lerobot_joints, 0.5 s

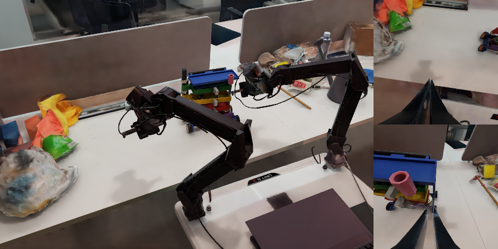R joints 52 86 69 -27 44 33, 348 -75 210, 84 -5 -54, -4 -100 2, 10. L joints 37 53 63 -67 16 23, 208 399 226, 56 9 -82, 17 -99 0, 0. Camera -663 619 930, 73 -32 -60, -40 -92 0
{"right_j1.pos": 51.7, "right_j2.pos": 86.4, "right_j3.pos": 69.0, "right_j4.pos": -27.1, "right_j5.pos": 44.2, "right_j6.pos": 33.0, "right_grip.pos": 11, "left_j1.pos": 37.1, "left_j2.pos": 52.7, "left_j3.pos": 63.1, "left_j4.pos": -66.9, "left_j5.pos": 16.1, "left_j6.pos": 22.6, "left_grip.pos": 0}

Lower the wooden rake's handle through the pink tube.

{"right_j1.pos": 39.8, "right_j2.pos": 81.2, "right_j3.pos": 64.5, "right_j4.pos": -25.1, "right_j5.pos": 31.1, "right_j6.pos": 22.7, "right_grip.pos": 17, "left_j1.pos": 37.1, "left_j2.pos": 52.7, "left_j3.pos": 63.1, "left_j4.pos": -66.9, "left_j5.pos": 16.1, "left_j6.pos": 22.6, "left_grip.pos": 0}
